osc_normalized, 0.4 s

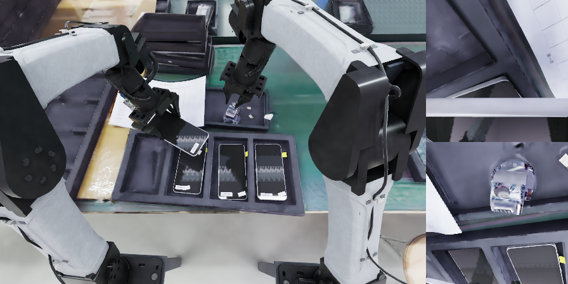R 402 -24 129, -4 26 -97, -31 -92 -23, 24. L 346 147 96, -10 -36 -93, 88 -47 9, 76. Camera 50 2 551, 48 4 -88, 4 -100 -3

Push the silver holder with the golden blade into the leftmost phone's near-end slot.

[0.066, -0.042, -0.028, -0.077, -0.025, 0.430, 0.48, -0.066, 0.079, -0.020, 0.039, 0.016, -0.443, -0.30]
